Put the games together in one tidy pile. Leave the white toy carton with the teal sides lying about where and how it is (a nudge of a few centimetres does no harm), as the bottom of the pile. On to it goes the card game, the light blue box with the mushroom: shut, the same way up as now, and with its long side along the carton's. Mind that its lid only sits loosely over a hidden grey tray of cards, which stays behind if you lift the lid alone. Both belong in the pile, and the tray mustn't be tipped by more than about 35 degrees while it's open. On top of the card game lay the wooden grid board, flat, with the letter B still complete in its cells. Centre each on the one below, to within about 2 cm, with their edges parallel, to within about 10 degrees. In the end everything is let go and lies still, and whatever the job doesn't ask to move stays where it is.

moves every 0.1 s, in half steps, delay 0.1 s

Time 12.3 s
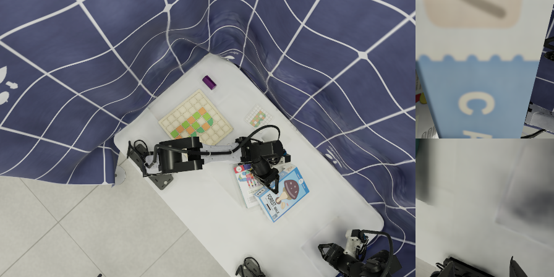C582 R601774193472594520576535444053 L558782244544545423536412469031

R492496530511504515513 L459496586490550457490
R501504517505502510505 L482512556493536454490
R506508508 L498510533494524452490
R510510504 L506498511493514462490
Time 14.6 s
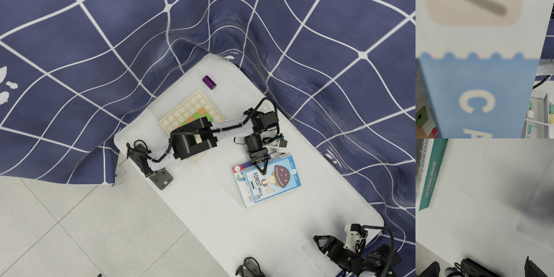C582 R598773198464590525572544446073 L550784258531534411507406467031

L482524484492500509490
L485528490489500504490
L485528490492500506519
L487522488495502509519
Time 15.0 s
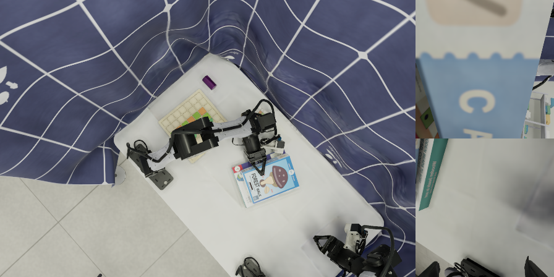C582 R598773198464590525572544446073 L549787258532532411509405469032

L488516487500502506532
L489524488506502505518
L488534492506502508508
L487542494508500509500
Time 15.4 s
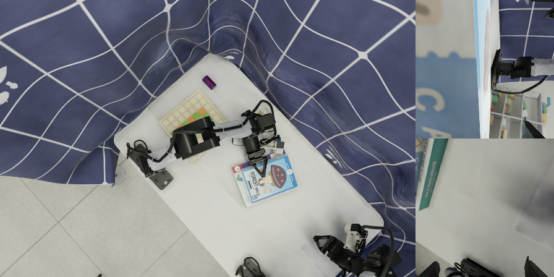C582 R598773198464590525572544446073 L549787257532530410508405471066

L485542492508500512500
L483540493507500514500
L475536513505500515500
L468536533507500514500
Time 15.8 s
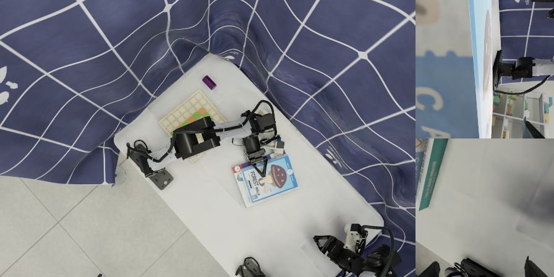C582 R598773198464590525572544446073 L549788257532530410508405471066

L468534549509502508500
L476526564513502498500
L483510546515504492500
L487498526515506492500
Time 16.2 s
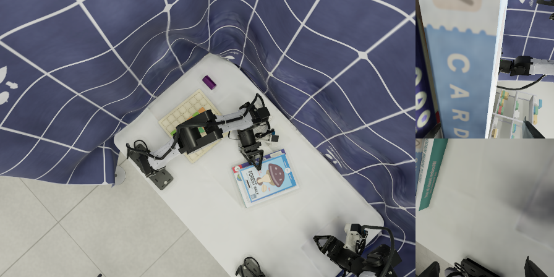C582 R598773198464590525572544446073 L545789266532529410515404474066

L488468513514508496500
L487444512514506499500
L487448515515506498500
L488454513517506496500
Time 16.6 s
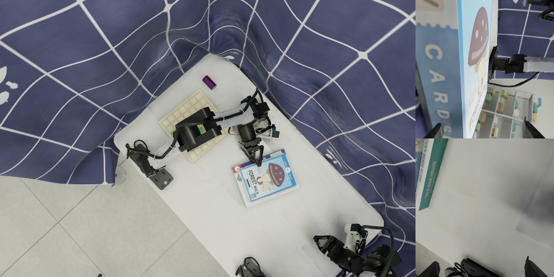C582 R598773198464590525572544446073 L545782267531528409515404475066

L488472508517506496500
L488488505517506496500
L485498502516506500500
L485498502516506500500
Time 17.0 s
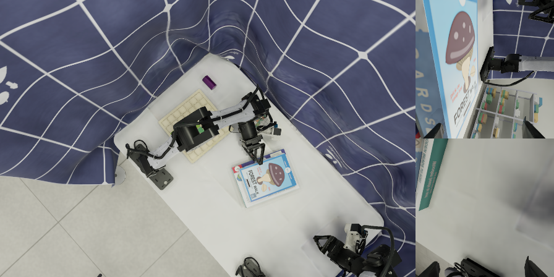C582 R598773198464590525572544446073 L545778268532528409512404474066

L485498502516504500500
L485498502516504500500
L486500504511504502500
L487508502506502505500
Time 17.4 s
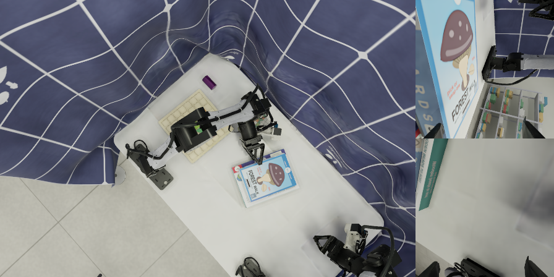C582 R598773198464590525572544446073 L544776268531532411510405470066

L492516501503502505500
L494512498
L496508496
L497506497
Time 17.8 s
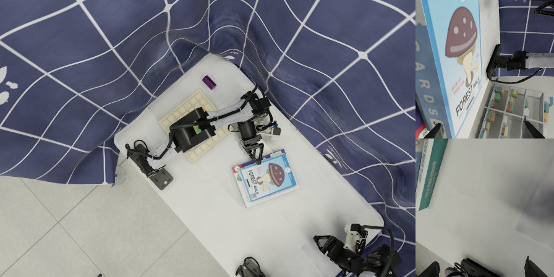C582 R598773198464590525572544446073 L543778269530535411511406467066

L499504499
hold
hold
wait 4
L504502498503500503493
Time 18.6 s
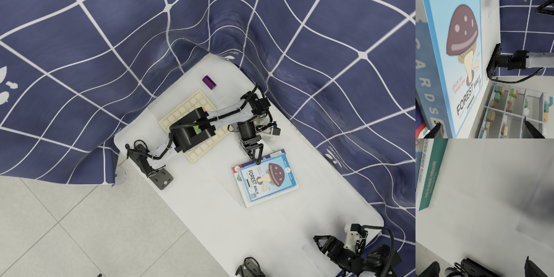C582 R598773198464590525572544446073 L543778269530534411511406467066

L508504497507500504493
L522506493523498510472
L532506488538498515475
L536504481551496524461
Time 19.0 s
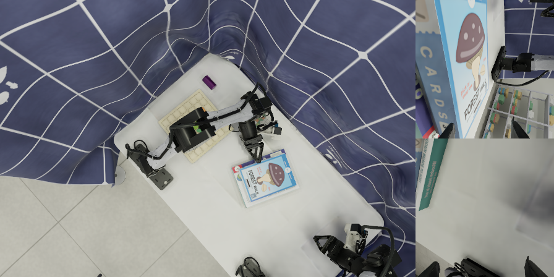C582 R598773198464590525572544446073 L546781269530542414513409460035

L541500478560496526472
L540508490562494523483
L536516502562492520500
L525512511550490512500
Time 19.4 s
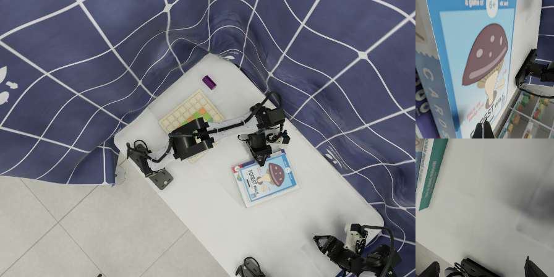C582 R598773198464590525572544446073 L550785265520567428522426437000

L522502514540490506500
L519502514527492500500
L519506509517494496500
L511532512518496500500
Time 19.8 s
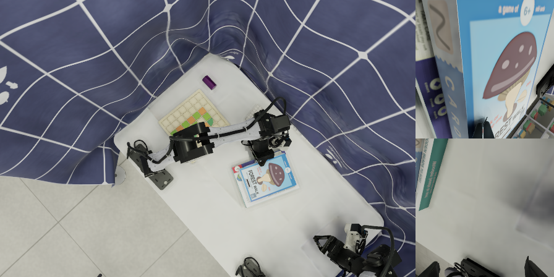C582 R598773198464590525572544446073 L551788266518576438527435429000

L495556512518496510500
L484568515519498517500
L477580517521498521500
L476582519521498524500
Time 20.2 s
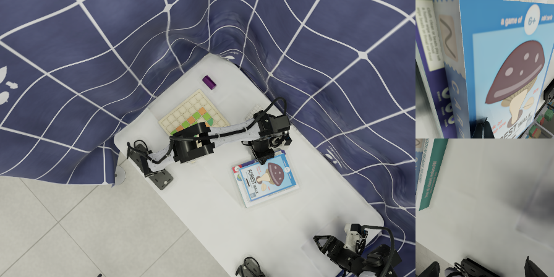C582 R598773198464590525572544446073 L552791267520578440526437427000

L473584519523498525500
L486552509515498516500
L500522500507498507500
L505488497506498502500
L508458494501498499500
L512434495
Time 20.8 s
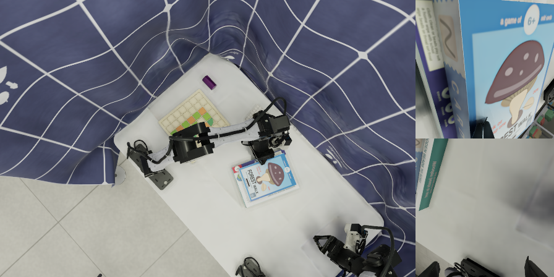C582 R598773198464590525572544446073 L551790267518578440527438427000

L517414496505498494500
L523418499506498490500
L520430499506498490500
L517446496506498490500
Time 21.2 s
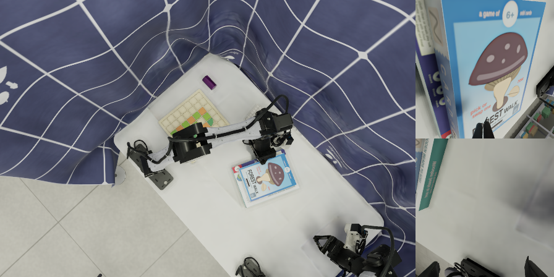C582 R598773198464590525572544446073 L551783267517578440528438427000

L517456496506498490500
L514462496505498491500
L514462496505498491500
L514464496505498491500
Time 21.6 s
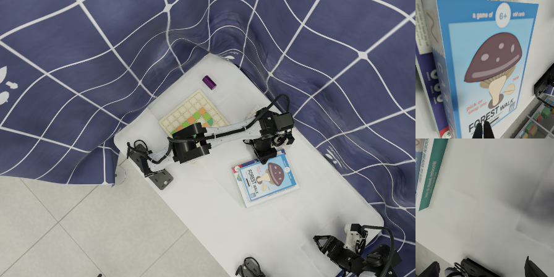C582 R598773198464590525572544446073 L551782267517578440528438427000

L514464496505498491500
L511470496505500491500
L507480498502500494500
L503492500
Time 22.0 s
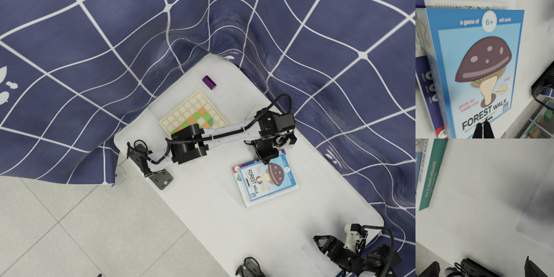C582 R598773198464590525572544446073 L553778267520578441526438426000

hold
hold
hold
L489500506506506500500
L480498514508510499500
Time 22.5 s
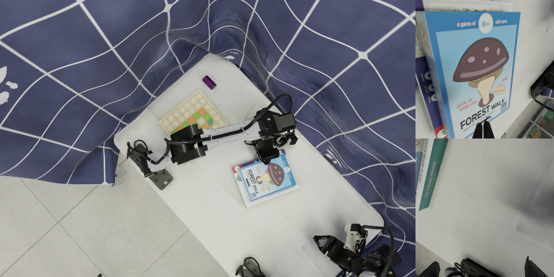C582 R598773198464590525572544446073 L553777267521579442526438426000

L445496535521528494500
L417494558533546487500
L386502578544564480518
L364518596551574481518
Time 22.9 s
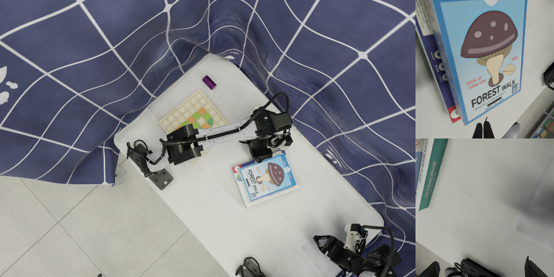C582 R598773198464590525572544446073 L542774271514585449512448415006

L355538601557582484534
L350548600559586488523
L350556600560588489532
L353560603560588489522
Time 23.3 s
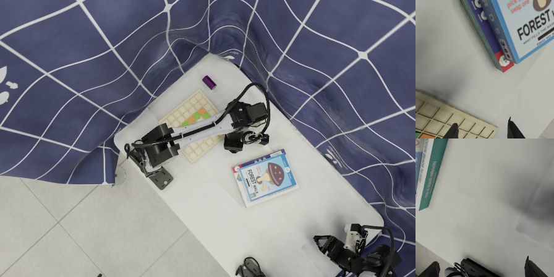C582 R598773198464590525572544446073 L521777283508595468479471407046

L355570598559590493528
L354578593558590498518
L367590578550582504508
L379596564542572507500
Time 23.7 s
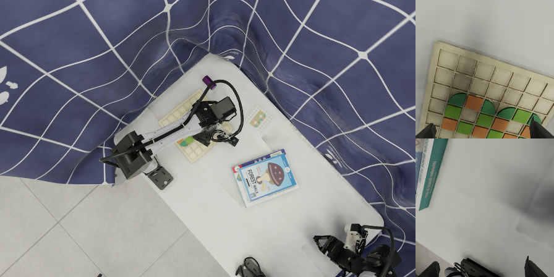C582 R598773198464590525572544446073 L498788301513599501440508420080

L413584538525552511500
L437568517509534514500
L465544504501522511500
L474530499498512509500
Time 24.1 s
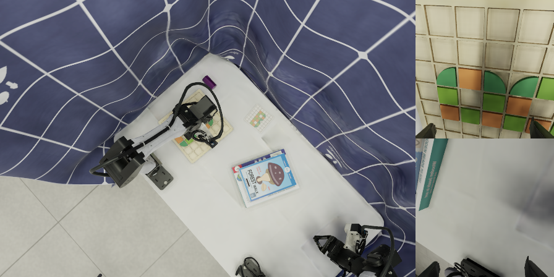C582 R598773198464590525572544446073 L489796306512599510426516435080

L480524496496508507500
L481524494496504507500
L481524494496502507500
L481524494496500507500
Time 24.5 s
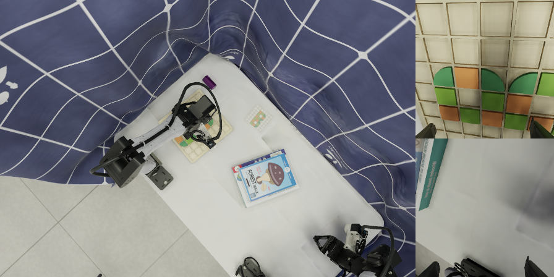C582 R598773198464590525572544446073 L489797306512599510424515437080

L484520497498500506500
L491514498
L494510498
L499506499
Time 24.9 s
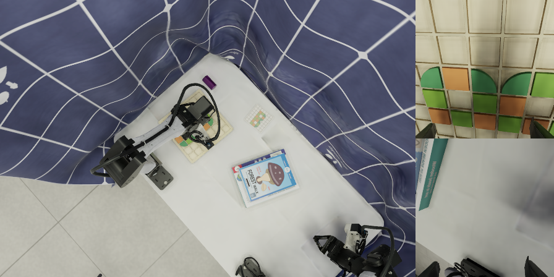C582 R598773198464590525572544446073 L487799306510599509423513437080

hold
hold
hold
hold
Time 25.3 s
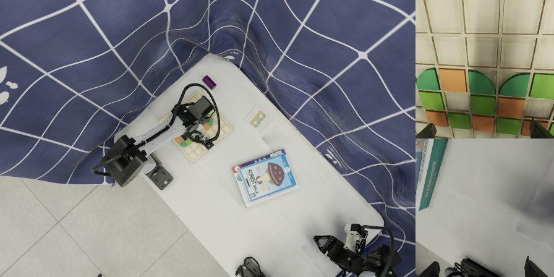C582 R598773198464590525572544446073 L487799306509599509423513437080

L499508499496500502500
L497516500493498505500
L491530495488498511500
L491536489485500514500
L492532491488500511500
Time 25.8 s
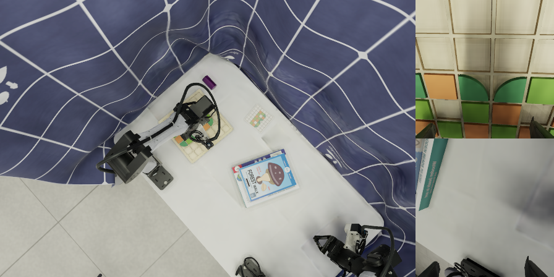C582 R598773198464590525572544446073 L485803305504600504423506436080

L495524493491500508500
L500510497495500503500
L501504499
L501504499496500502495
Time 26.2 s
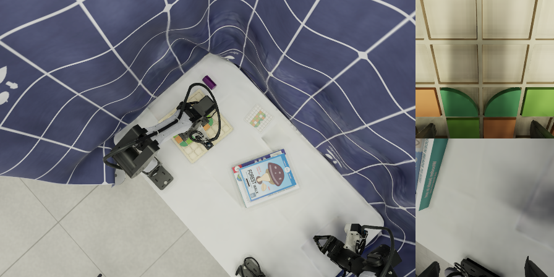C582 R598773198464590525572544446073 L484806304500600500423500436080

L501504499496500502495
L503504500497500500492
L503504500497500500492
L501504499497500500492
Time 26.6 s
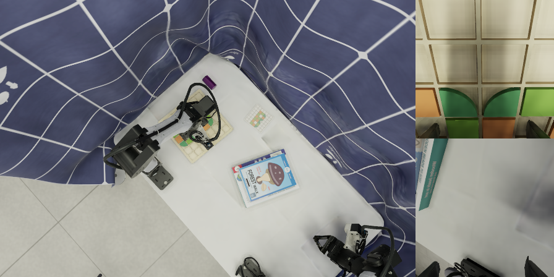C582 R598773198464590525572544446073 L484806304499600500423499436070

L501504499497500500492
L501504499497500500492
L501504499497500500492
L500504497497500500492
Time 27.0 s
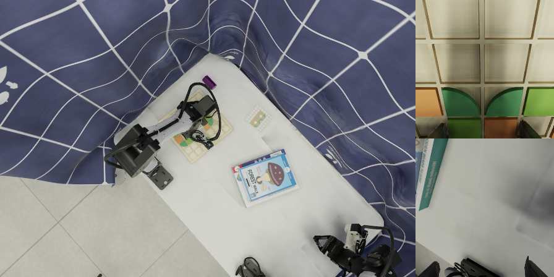C582 R598773198464590525572544446073 L485806304499600500423499436062

L500504497497500500495
L500504497497500500495
L500504497497500500506
L500504497
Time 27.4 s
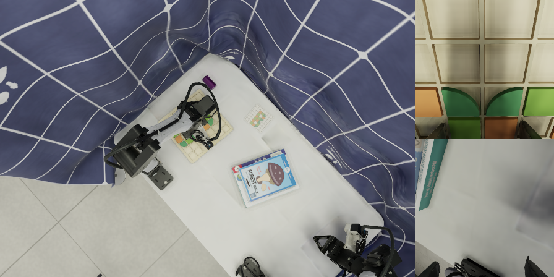C582 R598773198464590525572544446073 L485806304499600500423499436061

L500496497
L500488497
L505458494
L511428494
L536394486502504494500
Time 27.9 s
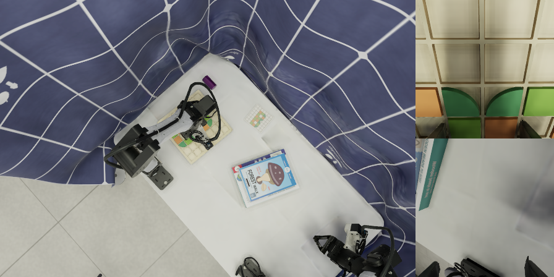C582 R598773198464590525572544446073 L482804302494600495424492436062

L566368483509506487500
L596366467513510482500
L607378451510510482500
L615404433507508483500
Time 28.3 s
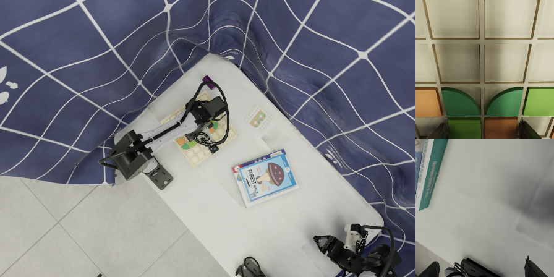C582 R598773198464590525572544446073 L493786297495600497418495444062

L619424426505508486500
L619448416501506490500
L621460412501506490500
L620470409499506489500
